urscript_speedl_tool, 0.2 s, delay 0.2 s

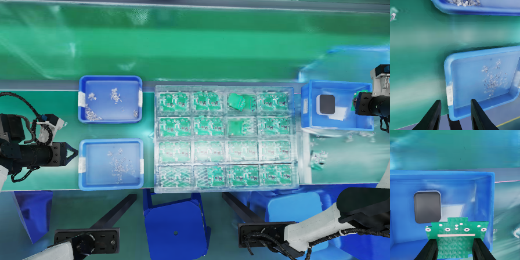R 598 678 165, 22 92 33, 97 -22 -6, 39. L -348 728 -3, 30 95 5, 95 -30 -1, 36. Camera 816, 7 99 10, 100 -7 0

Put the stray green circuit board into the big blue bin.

speedl(in_tool([0.000, 0.000, 0.000, 0.00, 0.00, 0.00]), a=5) # right
rq_move(255) # right
speedl(in_tool([0.002, 0.000, -0.002, 0.03, 0.01, 0.01]), a=5) # left
rq_move(157) # left
